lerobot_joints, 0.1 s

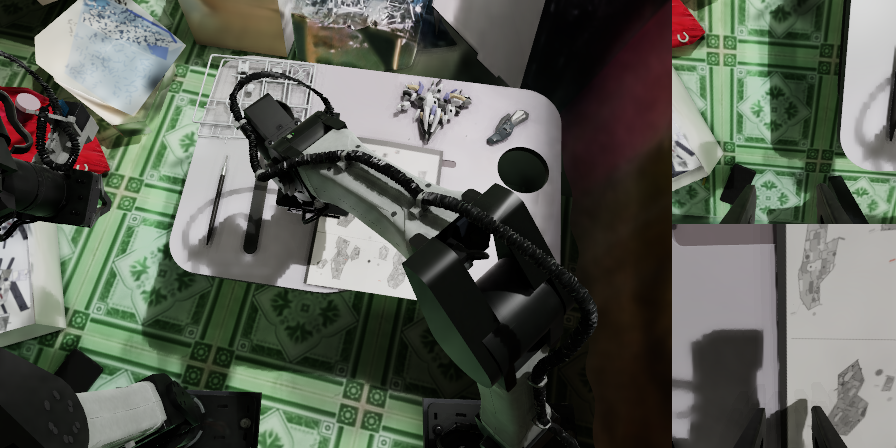R joints 42 119 87 -52 9 50, 326 41 30, 19 -4 -98, -14 -99 1, 29. L joints 29 87 68 -59 9 36, 279 350 119, 24 -3 -97, -12 -99 0, 38. Camera 57 -1 716, 32 2 -95, 3 -100 -1
{"right_j1.pos": 42.4, "right_j2.pos": 119.0, "right_j3.pos": 87.5, "right_j4.pos": -51.8, "right_j5.pos": 9.2, "right_j6.pos": 49.7, "right_grip.pos": 31, "left_j1.pos": 29.5, "left_j2.pos": 87.2, "left_j3.pos": 68.0, "left_j4.pos": -59.1, "left_j5.pos": 8.5, "left_j6.pos": 35.7, "left_grip.pos": 40}

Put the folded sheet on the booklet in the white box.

{"right_j1.pos": 42.2, "right_j2.pos": 117.0, "right_j3.pos": 90.5, "right_j4.pos": -56.6, "right_j5.pos": 9.1, "right_j6.pos": 49.4, "right_grip.pos": 31, "left_j1.pos": 29.5, "left_j2.pos": 87.2, "left_j3.pos": 68.0, "left_j4.pos": -59.1, "left_j5.pos": 8.5, "left_j6.pos": 35.7, "left_grip.pos": 41}
